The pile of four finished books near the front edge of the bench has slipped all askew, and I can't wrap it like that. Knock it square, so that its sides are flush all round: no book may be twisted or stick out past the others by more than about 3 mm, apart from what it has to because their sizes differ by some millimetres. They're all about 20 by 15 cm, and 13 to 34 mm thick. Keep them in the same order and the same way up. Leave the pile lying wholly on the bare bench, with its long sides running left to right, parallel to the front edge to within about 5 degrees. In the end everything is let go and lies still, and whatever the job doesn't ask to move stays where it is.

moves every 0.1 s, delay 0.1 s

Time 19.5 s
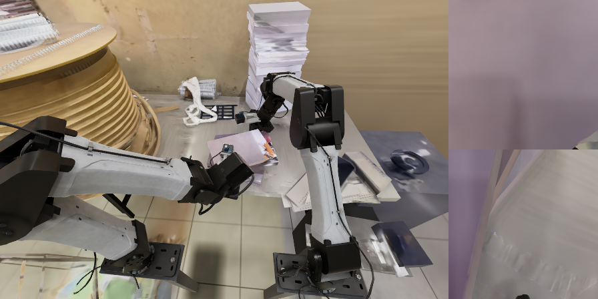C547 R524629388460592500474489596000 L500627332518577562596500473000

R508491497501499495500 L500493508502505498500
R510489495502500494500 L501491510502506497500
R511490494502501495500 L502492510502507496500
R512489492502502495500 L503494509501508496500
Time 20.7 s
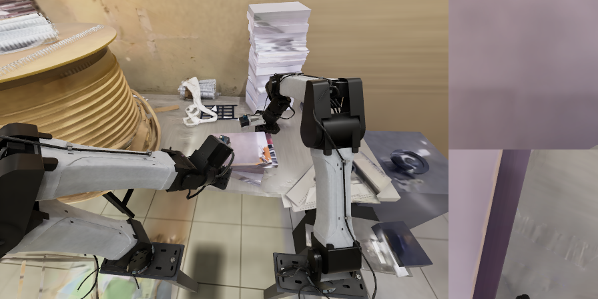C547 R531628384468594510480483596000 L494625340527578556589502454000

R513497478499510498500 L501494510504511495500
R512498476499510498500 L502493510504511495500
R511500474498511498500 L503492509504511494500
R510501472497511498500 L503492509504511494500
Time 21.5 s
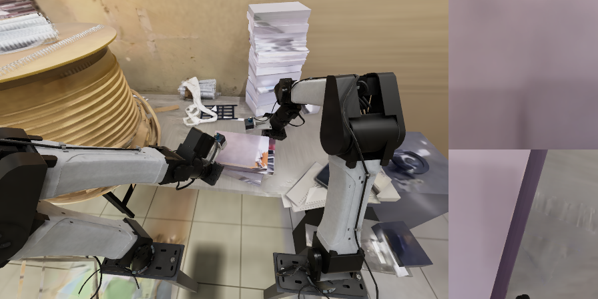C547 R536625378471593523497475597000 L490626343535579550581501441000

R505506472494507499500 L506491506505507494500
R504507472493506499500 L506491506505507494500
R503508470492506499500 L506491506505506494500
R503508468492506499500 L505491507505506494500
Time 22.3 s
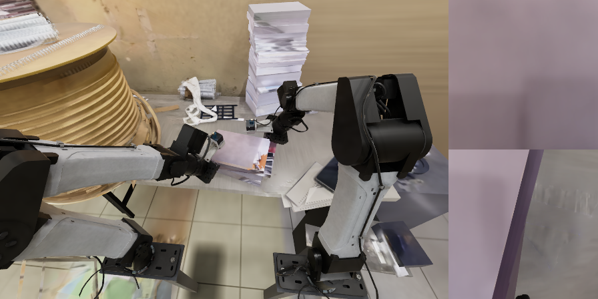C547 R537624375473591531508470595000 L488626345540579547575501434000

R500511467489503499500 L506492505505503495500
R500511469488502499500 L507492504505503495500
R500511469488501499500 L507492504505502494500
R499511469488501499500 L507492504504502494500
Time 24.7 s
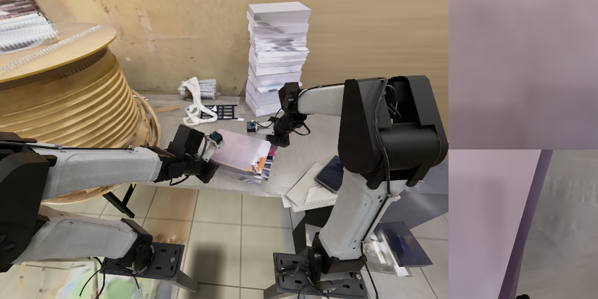C547 R538624372475592531511471595000 L489625345544576548574500432000

R497512480490498500500 L501497503
R497511480490498500500 L501496503
R497511480490498500500 L501496503
R497512480490498500500 L501497503
R497512480490498500500 L502497502
R497512480490498500500 L501498502
R496512481490498500500 L501498502
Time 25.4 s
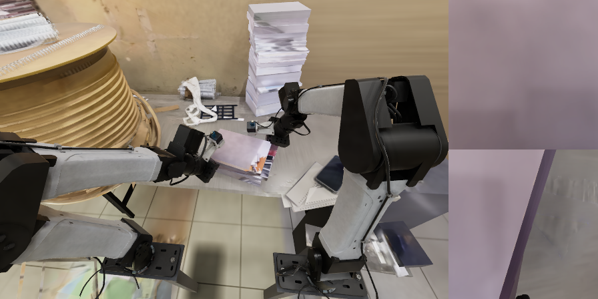C547 R538624372476592531511471595000 L489625346544576548574500432000

R496512481490498501500 L500498501
R496512481490498501500
R496511481490498501500
R496511481491498501500
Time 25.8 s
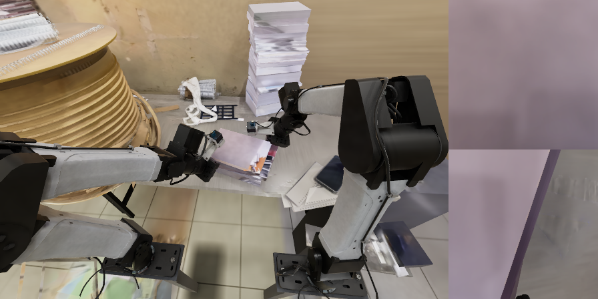C547 R538624372476592531511471595000 L489624346544575549574501432000

R496511481491498501500
R496511482491498501500 L499502498
R496511482491498501500 L499502499
R496511482491498501500 L500502499
R500500500500500500500 L500500500
L500500500500500500500
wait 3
R500501504493500504500 L492501494499504500500
R500501508487500508500 L485502488498509500500
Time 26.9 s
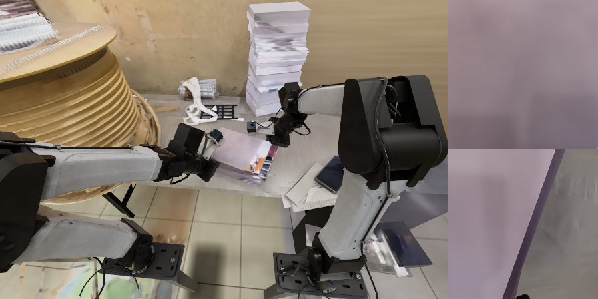C547 R538624371476592530511472595000 L489623346545574549573501432000

R499502510482501511500 L479503484498513501500
R499501512481501513500 L474514477494517504500
R497498512482502513500 L473529472489520507500
R496495513483504513500 L473539468484521509500
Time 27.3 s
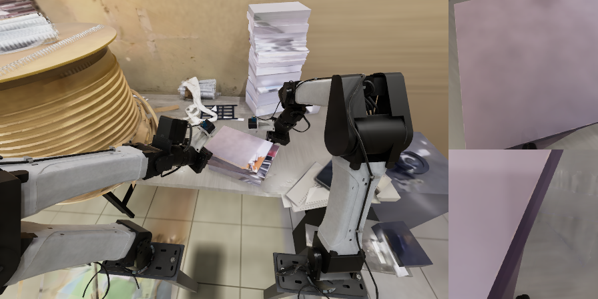C547 R538627371469595506515498599000 L484613352554564555567508426000

R494494514484505513500 L473543466482523509500
R493494516485506513500 L473545465480525508500
R492493517489506511500 L474546465479527507500
R493493517493505509500 L478545463478529505500
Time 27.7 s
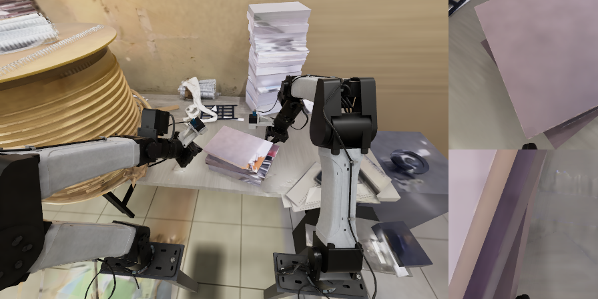C547 R536629371460590484517524596000 L474614357557566549553517417000

R493492514498504507500 L486542461477530503500
R494492512501504506500 L492540459477529502500
R493492510503504506500 L500537458476528501500
R491493507503503506500 L504535457475527500500
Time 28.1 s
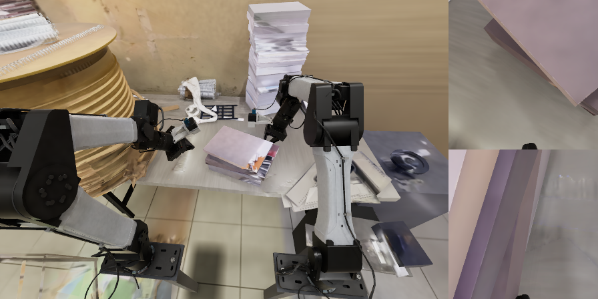C547 R536629371459589480518530594000 L468617363561570536530522407000

R490493505503503506500 L506534457474525499500
R490493504504502506500 L506533457473524499500
R490490503505502505500 L506532458473522499500
R490487505507501505500 L507531459472521498500
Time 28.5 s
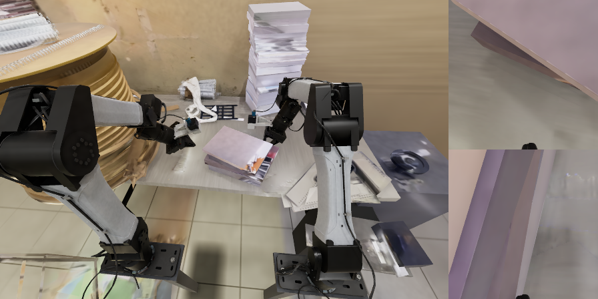C547 R535631368457587477520534592000 L469620368563574523506525403000

R490484508508501504500 L506528453472516497500
R490484507507500504500 L507527451471513497500
R489484506506500505500 L507525448471511497500
R489484506506500505500 L507524452471510497500
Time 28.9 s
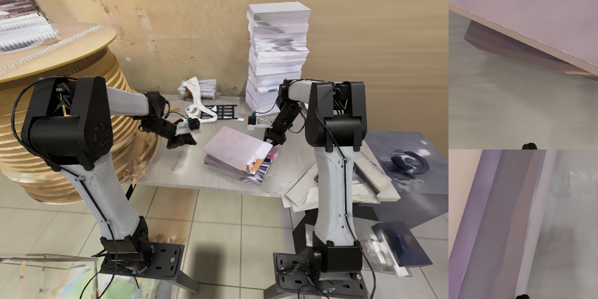C547 R535631368457588480520531593000 L469622372564576515492525404000

R489484505505500505500 L506524453470509497500
R489484505505500505500 L506523450470507497500
R488484503505500505500 L507523449470507497500
R488485501505500505500 L507523449469507498500
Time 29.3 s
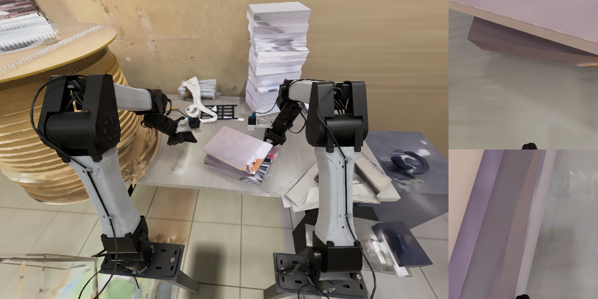C547 R535631368457588481521531593000 L469623375564576511485526405000

R488485501504500505500 L507522450470507498500
R488485502504499505500 L507522447470505498500
R488485504504499505500 L507522443469503498500
R489485504504499505500 L507521443469502498500
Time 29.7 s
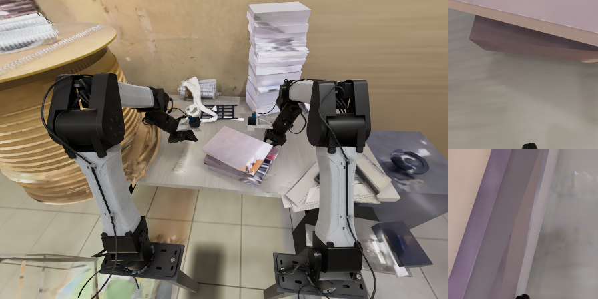C547 R535631368457588481521530593000 L469623376564577508481527406000

R489485504504500505500 L506521444469501498500
R489485504504500505500 L506521445470501498500
R489485504504500504500 L505518447471501498500
R490486505504500504500 L504512452475500498500
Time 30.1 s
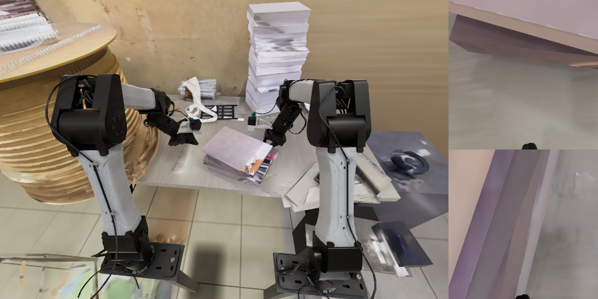C547 R534630367457588481520530593000 L470627372564577501480518404000

R492488505503500504500 L503504460479500498500
R495493504502500503500 L502499469484500498500
R499497505 L501497476487500499500
R501498506 L501497481489500499500
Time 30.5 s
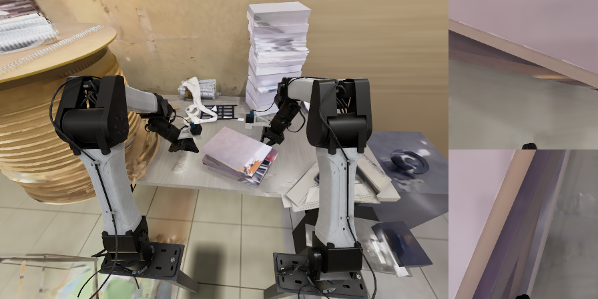C547 R531628367454587482519530594000 L471629366565576493480508402000

R501499506 L500498484491500500500
R502500506 L500499489494500500500
R503502506 L499499493496500500500
R504502506 L499500497
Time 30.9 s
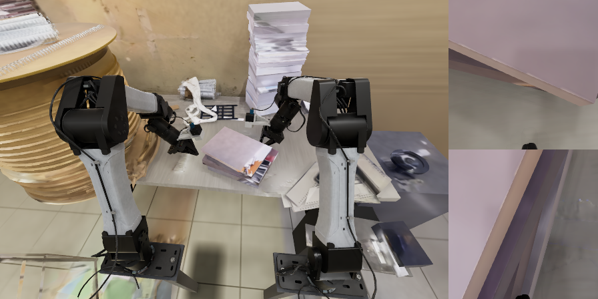C547 R531626367453586482519530594000 L471628363565575488480502402000

R504504505
R505504505
R505505505 L499500502
R505505505 L500499502
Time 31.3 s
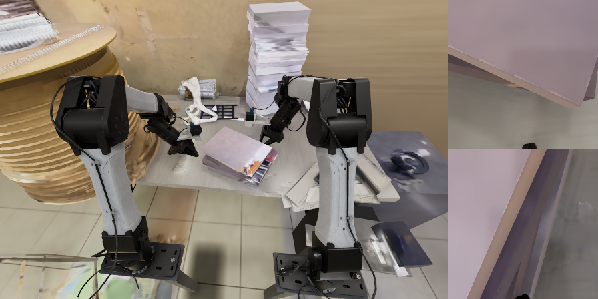C547 R530626368452586482518530594000 L471628362565575486479500402000

R505505505 L499499502
R504504505 L499499502
R504504505 L500499502
R504504505 L500499502
R504504504 L500499502
R504504504 L500499502
R503504503 L500499502
R502503501 L500499502
R501502500 L500500502
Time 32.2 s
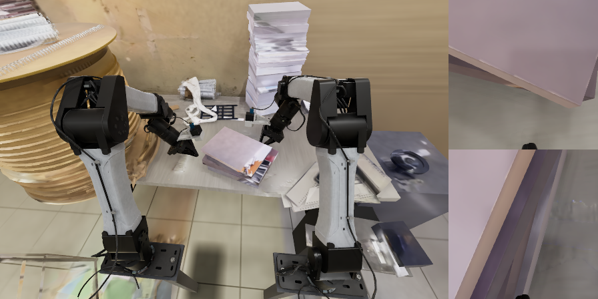C547 R531626368454587484519528594000 L471628362565575486479500402000

R501502500 L500499502
R500502499
hold
hold
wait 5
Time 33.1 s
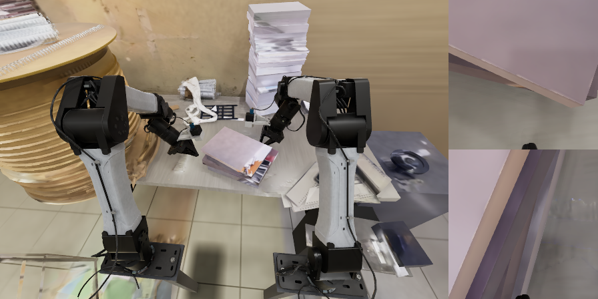C547 R531627369454587483519528594000 L471628362565575487479501402000

R497495504503502499500
R495490509506503498500
R490486514508504497500
R484482518509504496500
R474478523510503494500
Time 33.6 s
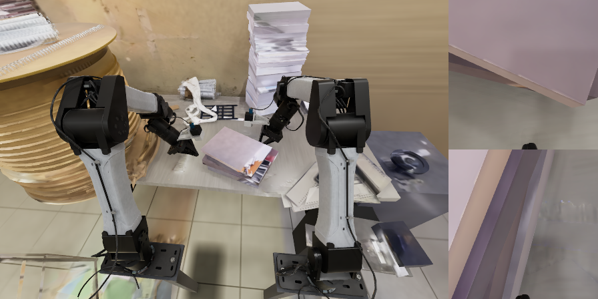C547 R530627371456589487521525595000 L471628362565575487479501402000

R468475529511503493500
R467480525510503494500
R470490517506504496500
R478502505501504497500
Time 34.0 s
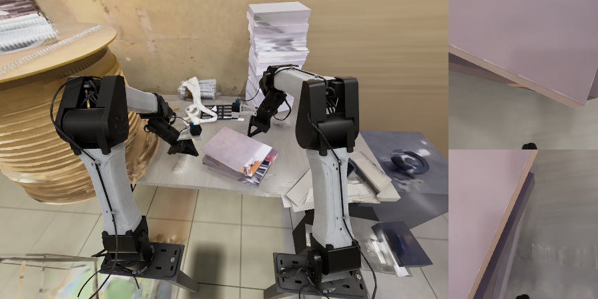C547 R519620379460592497521512597000 L471628362565575487479501402000

R484504502501504497500
R488500499502504498500
R490498495502503499500
R492496490502502499500
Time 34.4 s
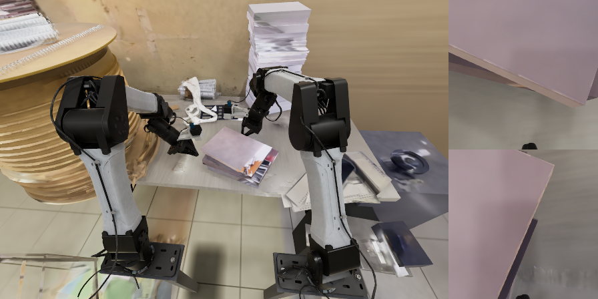C547 R514624378463593496523513596000 L471628362565575487479501402000

R493489489504502500500
R492482488506501500500
R491479487506500500500
R491475488510500499500
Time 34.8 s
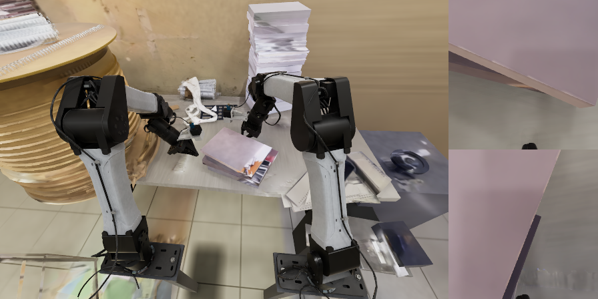C547 R515624377465594502526508596000 L471628362565575487479501402000

R491472489514499499500
R491472489517499499500
R490473490518499499500
R489478491517500499500
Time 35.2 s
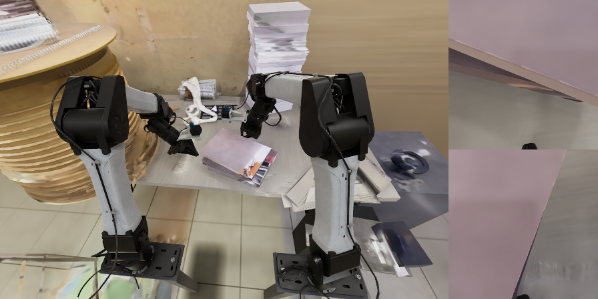C547 R514620375468594514525494597000 L471628362565575487479501402000

R488482491515500499500
R490484494510500500500
R493485495506500502500
R504485499502500505500
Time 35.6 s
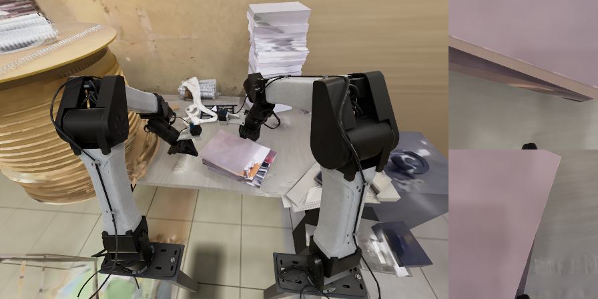C547 R513618373472593523524484596000 L471628362565575487479501402000

R515486500499500507500
R528486501497500510500 L501501502
R537485502496500511500 L503501503500502500500
R528485503498499510500 L503501503
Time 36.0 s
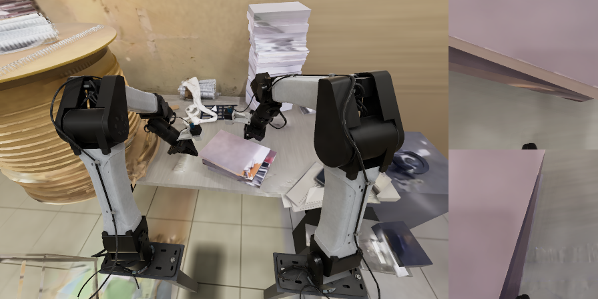C547 R522618373468593519529490595000 L471628363565575488479502402000

R524488498499497510500 L507504504499504500500
R524494492499496510500 L510508503497505500500
R528498487498495511500 L513511503496507501500
R521499488499496509500 L510512499495505501500
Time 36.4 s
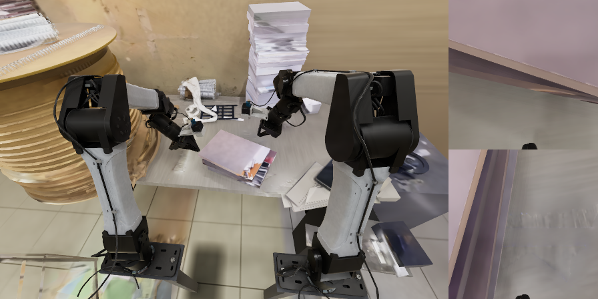C547 R533616373461590518530494595000 L473626367565575488476506403000

R522501485499497509500 L509513496495504501500
R522502482500496509500 L508513495494504501500
R527503479499496510500 L510513498495504501500
R522499484501497508500 L508513497495504501500
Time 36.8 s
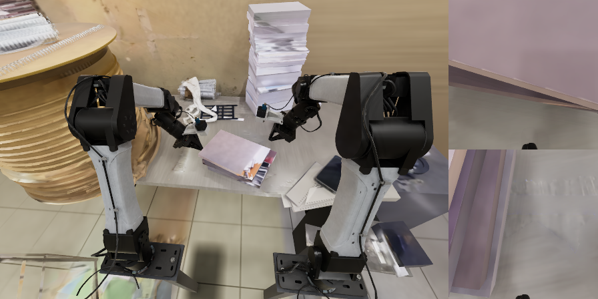C547 R543620369455588515530499595000 L476627369564575486473506404000

R521499482502498509500 L509513494495503501500
R517504476502497510500 L510514494495502501500
R513503476502497510500 L510514494495501501500
R506501472505499511500 L512515495495501501500
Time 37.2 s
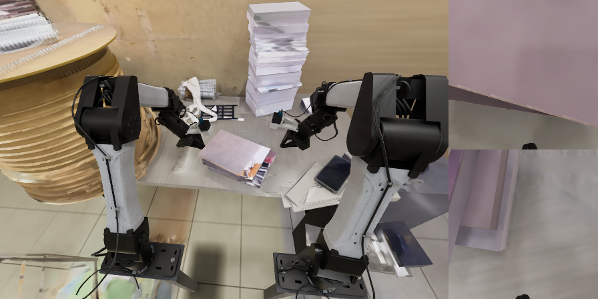C547 R552624362450585513531504595000 L479627368564575484470505405000

R498500468508501512500 L513514496495500501500
R492496475508500510500 L509514497496500501500
R491495478510501509500 L508514497496499501500
R492496480512502508500 L508514496496499500500
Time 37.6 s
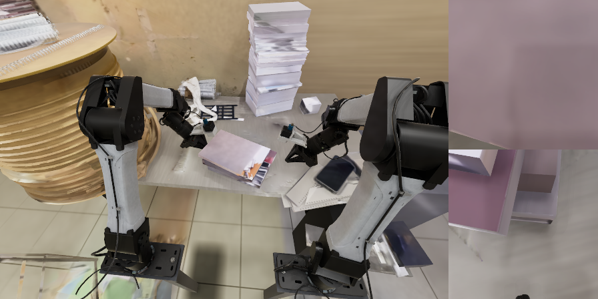C547 R552628352443581514533507594000 L482628368563575483470505405000

R492497481509502507500 L506514495496499500500
R493496491509501505500 L507514492496500500500
R491496504510500504500 L507514490495500500500
R482498506508500504500 L507514487495500500500
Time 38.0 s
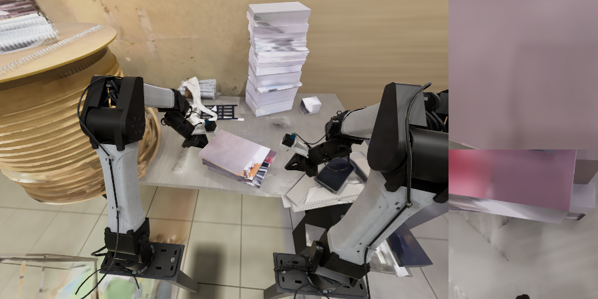C547 R551631346440578518535505593000 L483628369563576485471505405000

R474499508506500503500 L507512485495500500500
R471496512506500503500 L506511482495501500500
R473494513505501503500 L505508480495501500500
R481492516505503503500 L504505479495501499500
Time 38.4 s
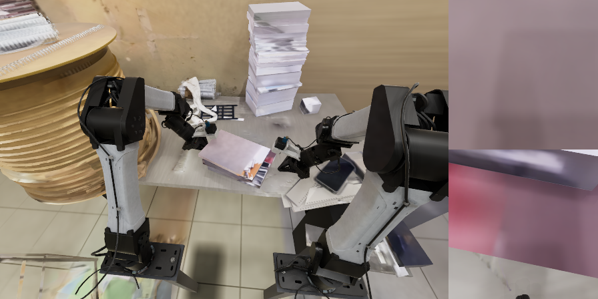C547 R544634347440578518533503594000 L482631367563576484471504404000

R485492517504503503500 L502501479496501499500
R488493517503503503500 L502499479497501499500
R489494518503502503500 L501499476496501499500
R491494521502502503500 L501499475495501499500
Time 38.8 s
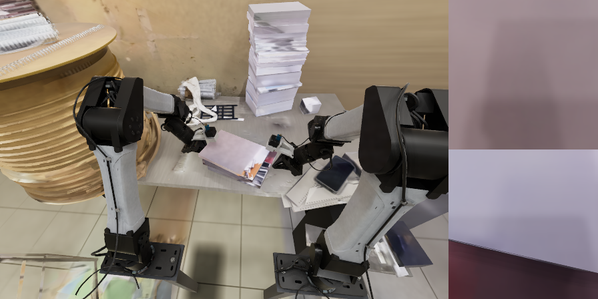C547 R541634351440577521534502594000 L482632365562577485471505404000

R493494522502501503500 L502500474494501498500
R494494520502501503500 L503500474494500498500
R493493518503500503500 L504500474494500497500
R492492515503499503500 L505499476494500497500
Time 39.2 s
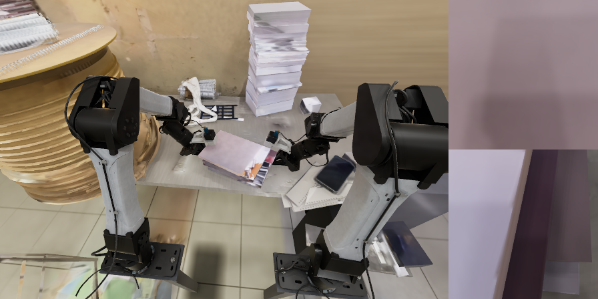C547 R541634356440577521535502594000 L481632361562578486471505404000

R492492514503499503500 L505500477494499497500
R492492513503498503500 L506500478494499497500
R492492512503497503500 L507500477494498497500
R491492511502497503500 L507500478493498497500
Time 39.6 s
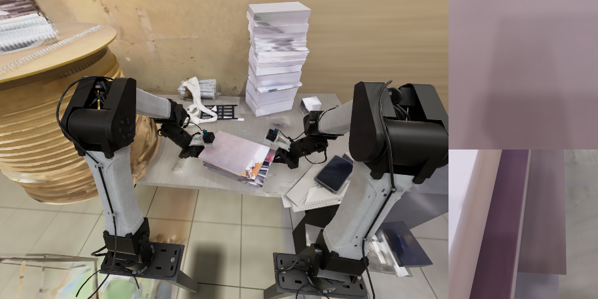C547 R541635358440578520535503594000 L480632359562577488473506404000

R491491512503496503500 L508500477493498497500
R490491513504496503500 L509499477493498497500
R489490514505495503500 L509499476493498497500
R488490516506495503500 L510499476493498497500
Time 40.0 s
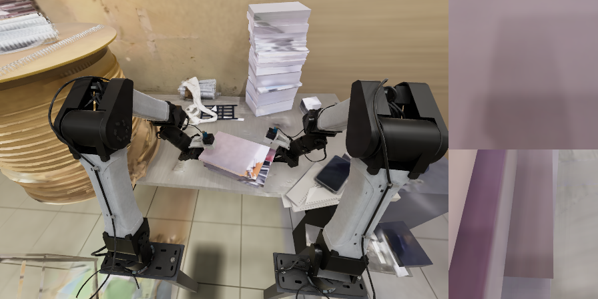C547 R541635359440578517534506594000 L480632357562577489476506403000

R487490517506494504500 L511499476494498497500
R486489517507494504500 L512499476494499497500
R485489518507494504500 L512500476494499497500
R483488517507494504500 L513500478494499497500
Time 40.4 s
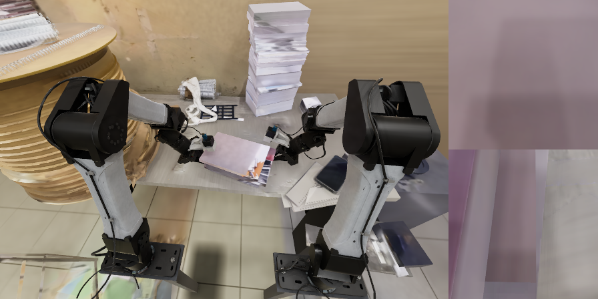C547 R542636361440579515532507594000 L480632355563578491479506402000

R483488518507493505500 L514500477494499497500
R482488518507493505500 L515500476494500496500
R481488517507493505500 L516500475494500496500
R479488516507493506500 L516501475494500496500
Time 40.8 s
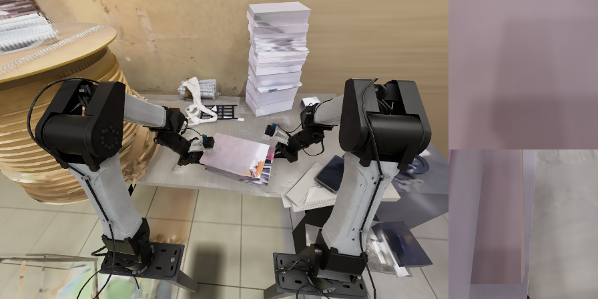C547 R542636365441580514530506595000 L480631353562578494483506402000

R478488515507493506500 L517501475493500496500
R479488512506494506500 L516501477493501495500
R480489509506495507500 L516502479493502495500
R481489507505495507500 L515501481494503495500
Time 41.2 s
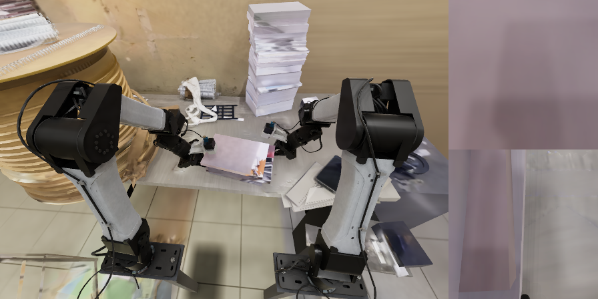C547 R541635367441580514528504596000 L481631351562578495485506401000

R481489507506495507500 L515501481494503495500
R481489507505496507500 L515501482494503495500
R481489507506496507500 L515501482494503495500
R481489506505496507500 L514501483494503495500
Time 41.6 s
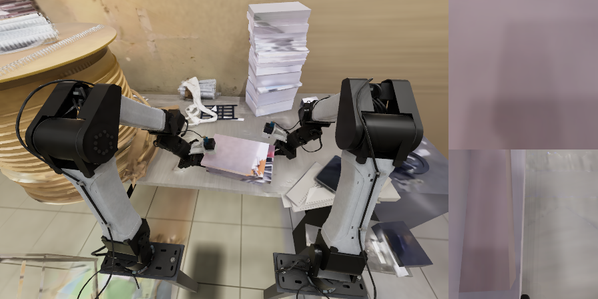C547 R541635368441580515528503596000 L481632350562578494485505401000

R481490504504496507500 L512500487496503495500
R482491500502496507500 L510498491497502495500
R483492498500497507500 L508498495498501496500
R485493495499497507500 L507497499499501496500
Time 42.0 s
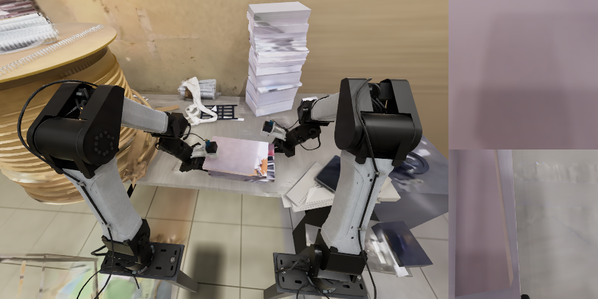C547 R540634370441579518526498596000 L483632346562577490483500401000

R487494494498498506500 L506496502500501496500
R488495493497498506500 L505496504501500496500
R489495492497499506500 L505496505502500496500
R489495492497499506500 L505496505502500496500
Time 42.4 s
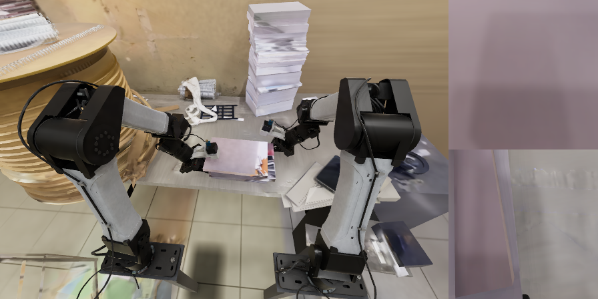C547 R540634371441579518526497597000 L483632345562577489483499401000

R489495492497499506500 L505497504502500496500
R489495492497499506500 L505496505502500496500
R489495492497499506500 L505496504502501496500
R489495492497499506500 L505496504502501496500
R489495492497499506500 L505496505502500496500
R489495492497499506500 L505496505502500496500
R489495492497499506500 L505496505502501496500
R502494490497499505514 L492495506502500497514
R516493489497500505507 L480494508502500497507
R522492486497500504509 L474493511502500498509
R529494483495501503500 L469493516
R529497479496502498521 L471497523503498504521
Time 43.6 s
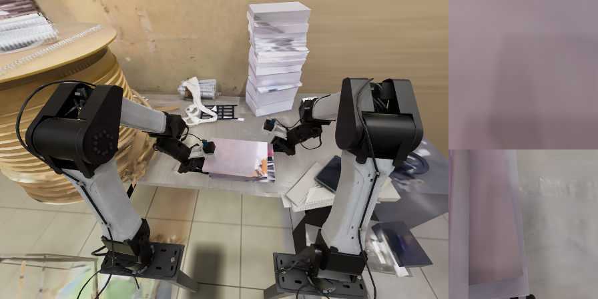C547 R540631369435574517522498597011 L481629345567573486481499402011

R526500473495501495517 L473502526503498507518
R522501461495500493533 L477505530502497509534
R522499453496499492524 L477505534502497509525
R523496451498499491533 L477506537502496510534
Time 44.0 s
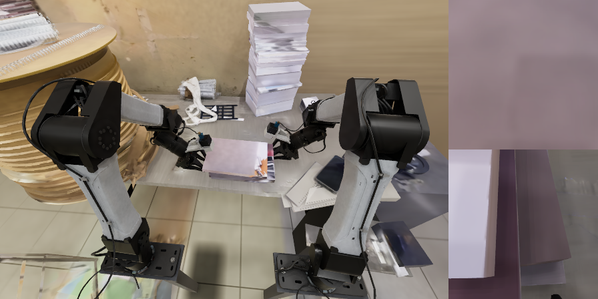C547 R539631360433573511518502598051 L481627351568572487481501402053

R524497453499499490521 L476507536502496511522
R524500463499500489517 L476509529502495512517
R523503472498501487507 L475510523501495514507
R520506483497502485500 L478512516501495516500
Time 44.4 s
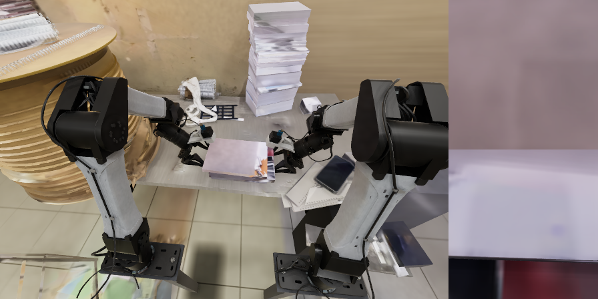C547 R539628350433573510513499599077 L482626358568573488481502402080

R517509488496503483500 L482514514502496517500
R513510492496504482500 L487515511502496518500
R508510494496505482500 L491514512504496518500
R507508495496505484500 L493511512505497517500
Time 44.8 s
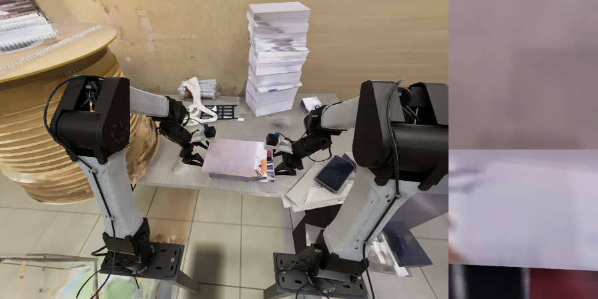C547 R537630349439579508512499599077 L482628357561578488483498401080

R509506497497506486500 L496508510506498514500
R509506498497506487500 L498505508506499512500
R506506499497506488500 L499503506506500510500
R504506500497506490500 L501503503506501508500
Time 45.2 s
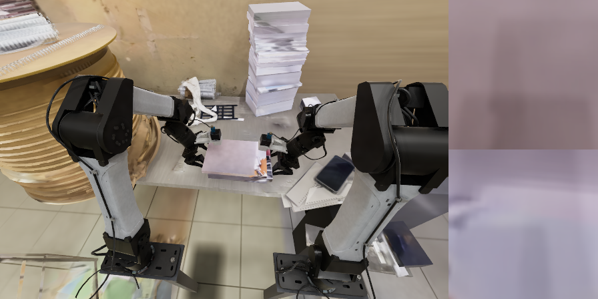C547 R536629349446584508513499599077 L483629357553584489485497401080

R501507501497506491500 L503503501505502507500
R501506501497506494500 L503502502505502505500
R498506501497506495500 L505500503505502503500
R496506501497506496500 L507499502505503502500
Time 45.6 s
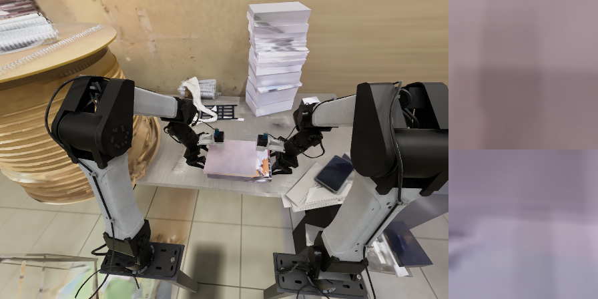C547 R536629349451587508514499599077 L483630357548587491486497401080

R495506501497506497500 L508498503505503502500
R492506501497506497500 L510498502505504501500
R489506502497506498500 L513498501504504501500
R489506502497506500500 L513498501504505500500
